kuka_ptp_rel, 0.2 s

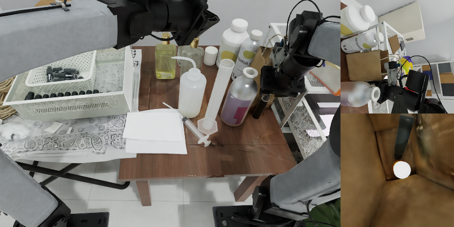R joints -16 86 61 -46 -1 -6, 317 -321 111, 33 -8 -94, -18 -98 2, 41. L joints -38 92 78 -4 24 -65, 354 -128 315, 44 -85 -28, -15 -38 92, 0. Camera -98 -1 554, 62 -5 -78, -5 -100 2

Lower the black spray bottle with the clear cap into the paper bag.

R: PTP_REL {A1 -0.03, A2 -0.05, A3 -0.61, A4 0.73, A5 -0.18, A6 -0.08}
R: GRIP(41.0)
